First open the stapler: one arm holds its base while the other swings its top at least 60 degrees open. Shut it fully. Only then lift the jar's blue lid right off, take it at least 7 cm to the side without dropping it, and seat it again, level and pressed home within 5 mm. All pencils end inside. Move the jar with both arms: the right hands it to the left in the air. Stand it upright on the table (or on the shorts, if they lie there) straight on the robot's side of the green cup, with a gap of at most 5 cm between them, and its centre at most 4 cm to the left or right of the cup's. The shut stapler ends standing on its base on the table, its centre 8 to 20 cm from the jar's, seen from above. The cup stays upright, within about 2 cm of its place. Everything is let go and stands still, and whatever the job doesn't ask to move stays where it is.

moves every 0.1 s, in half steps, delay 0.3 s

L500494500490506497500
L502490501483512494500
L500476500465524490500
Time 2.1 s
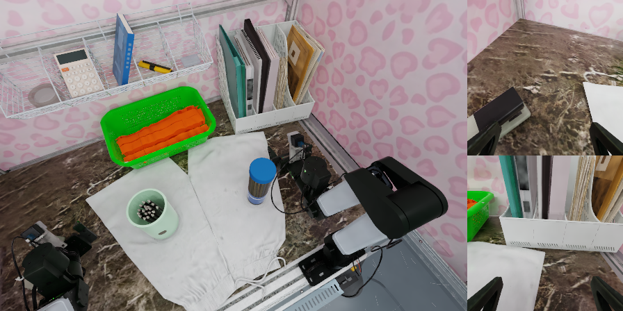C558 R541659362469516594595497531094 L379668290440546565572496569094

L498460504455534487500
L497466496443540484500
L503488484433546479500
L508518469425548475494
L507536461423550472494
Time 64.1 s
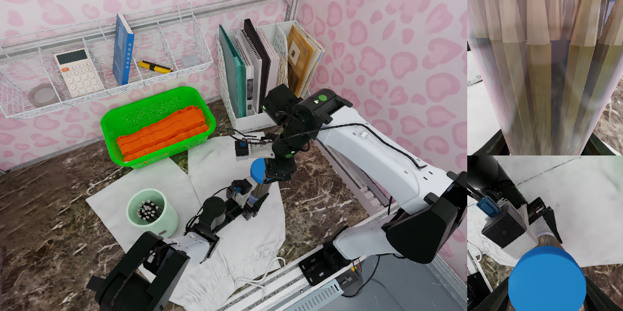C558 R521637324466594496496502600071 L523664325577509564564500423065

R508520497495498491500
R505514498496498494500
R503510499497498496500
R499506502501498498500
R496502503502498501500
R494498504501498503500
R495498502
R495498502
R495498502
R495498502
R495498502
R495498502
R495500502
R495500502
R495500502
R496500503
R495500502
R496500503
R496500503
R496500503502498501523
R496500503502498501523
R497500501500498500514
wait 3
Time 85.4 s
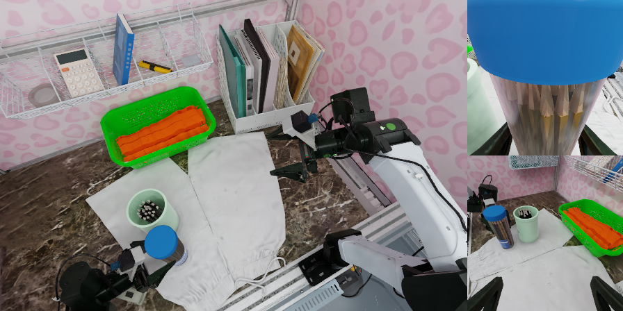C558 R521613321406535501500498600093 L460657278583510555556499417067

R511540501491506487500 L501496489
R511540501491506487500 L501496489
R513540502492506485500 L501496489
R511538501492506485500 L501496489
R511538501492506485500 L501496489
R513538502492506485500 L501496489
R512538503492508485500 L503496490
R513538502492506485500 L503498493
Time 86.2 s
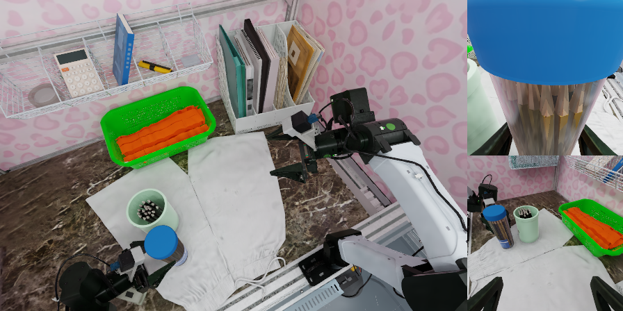C558 R521613321406535501500498600093 L460657278582510556556499417067

R513538502492506485500 L503498495
R512538503492506485500 L503498495
R510538503492506485500 L503498495
R512538503492506485500 L502498496
R512538503492506485500 L502498496
R512538503492508485500 L503498495
R511538501492506485500 L502498496
R513536502494506486500 L502498496
R512536503494506486500 L502498496
R513536502492506485500 L502498496
R511536501492506485500 L502498496500502500520
R511538501492506485500 L502498496500502500520
R512536503494506486500 L501498498500500500513
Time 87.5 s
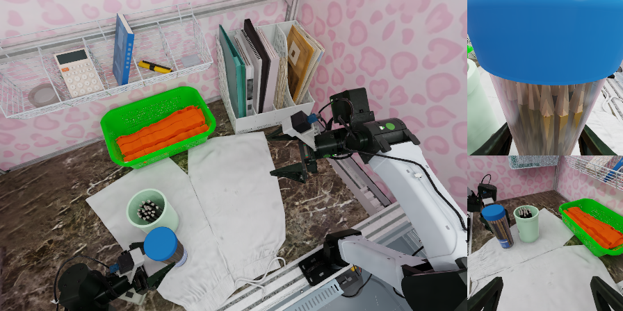C558 R521613321406535501500498600093 L460657277583510556556499417067

R512536503494508486500 L500506500
R512536503494506486500 L497510501494498499500
R512536503494506486500 L496510503494498499500
R512536503494506486500 L489504499494492499500
R510536503494506486500 L481498498492488498500
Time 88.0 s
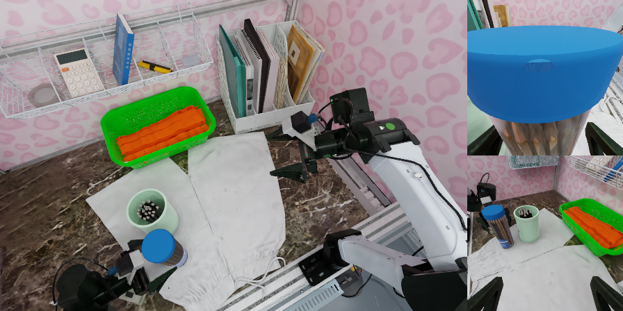C558 R521613321406535501500499600093 L461655276584509554554502416085

R512536503494506486500 L468478487488482501500
R512536503494506486500 L465466476483478503500
R512536503494506486500 L462456468475476506500
R510536503494506486500 L464458465463474507500
R511536501494506486500 L467466462450474503500
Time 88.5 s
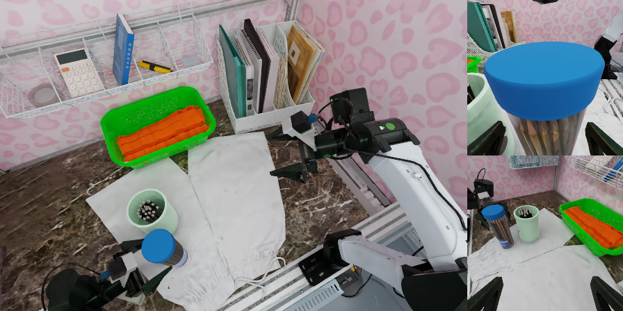C558 R521613321406535501500499600093 L456648275579508561560510421085

R510534503493506488500 L468464456445472504500
R511534501493506488500 L471460455445472504500
R511532501493506488500 L477456451448476506500
R511532501493506488500 L491486458454482503500
R509532500493506488500 L502522468460490496500
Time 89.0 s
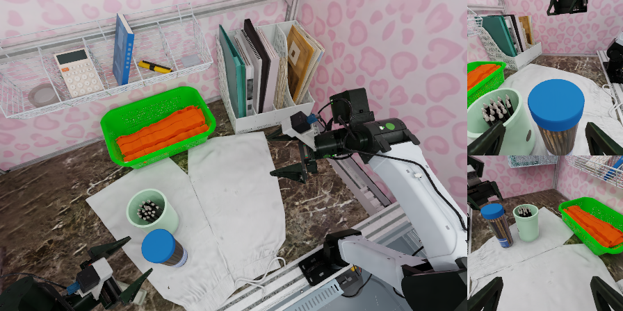C558 R521614321407536501501499600093 L449632272569517570569513429085

R509530500494506488500 L507548477464494492500
R509530500494504488500 L502540486472494493500
R508528502494504490500 L500530491479496497500
R509528500494504490500 L499526493483496498500
R509528500494504490500 L498524495483496498500
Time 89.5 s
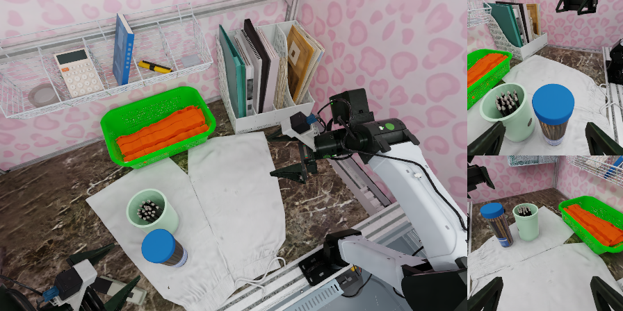C558 R521614321407537501501499600093 L448626268564527571573506432085

R508528502494504490500 L497520496485496499500
R508528502494504490500 L497520496486496498500
R509528500494504490500 L497518496487496498500
R508528502494504490500 L497516496487496498500
R508528502494504490500 L497518496487496498500
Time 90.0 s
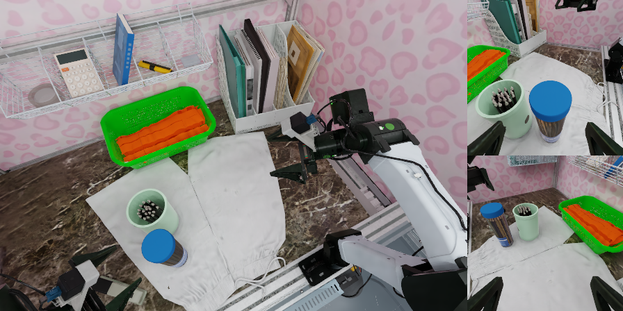C558 R521614321407537501501499600093 L448627267565528571573505432085

R509528500494504490500 L496518498486496498500
R509528500494504490500 L497518496486496498500
R509528500494504490500 L497518496486496498500
R509528500494504490500 L497516496487496498500
R509528500494504490500 L496516498487496498500
R506524501494504490500 L496516498487496498500
R506522501495504491500 L496516498487494498500
R505522503495504491500 L496516498487494498500
R505520503495504491500 L496516498486496498500
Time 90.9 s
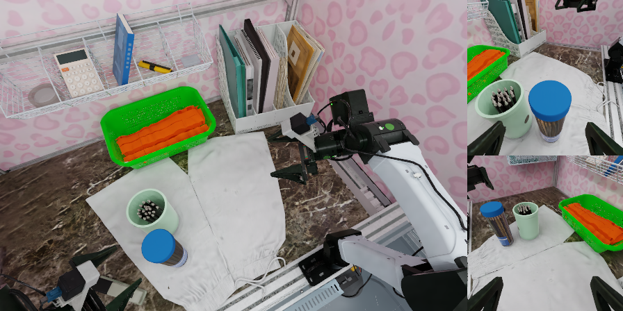C558 R522615321407538501501500600093 L448627267565529571573505431085

R506520501495504493500 L496518500486496498500
R506520501495504493500 L496518498486496498500
R504520500495504493500 L496516498487496498500
R504520500495502493500 L496516498487496498500
R504518500496502494500 L496516498487496498500
R504518500496504494500 L496516498487496498500
R504518500496504494500 L496516498487496498500
R504518500496502494500 L496514498487496498500
R505514503499504493500 L498510499492496498500
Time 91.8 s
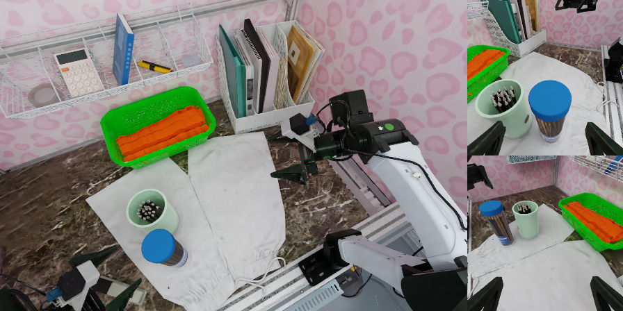C558 R522615321408538501502500600093 L448628267564529571573505432085

R505514503499504493500 L498504499
R504514502498504495500
R504512502498502495500
R504514502498502495500
R504512502498502495500
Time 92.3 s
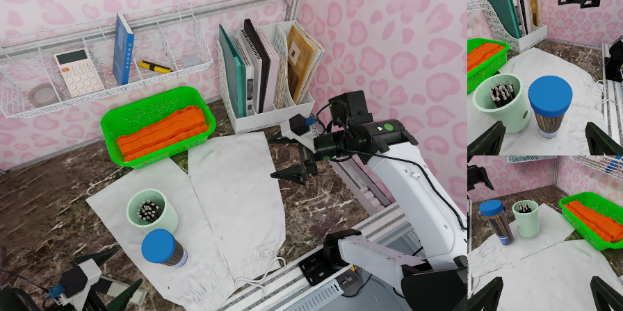C558 R522616321408539501502501600093 L448629267563532571574502433085

R504512502498502495500
R504512502496504494500
R504512502496504494500
R504512502498502495500
R505512503498504495500
R505512503498502495500
R504512502498502495500
R504512502498502495500
R504512502498502495500
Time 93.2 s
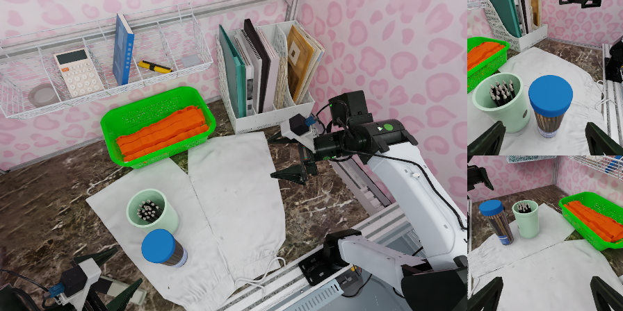C558 R522616321408539501502501600093 L448629267563532571574501433085

R504512502498502495500
R504512502498502495500
R504512500496502494500
R504512502496502494500
R504512502498502495500
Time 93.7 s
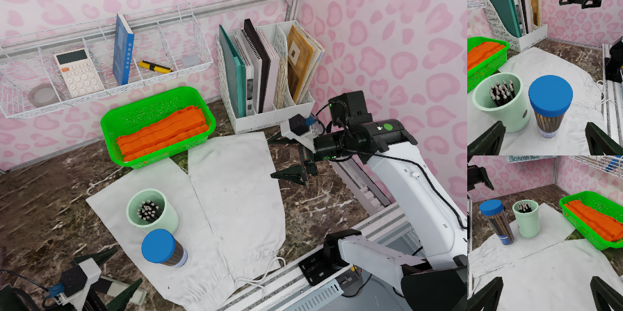C558 R522616321408539501502501600093 L448629267563532571574501433085

done
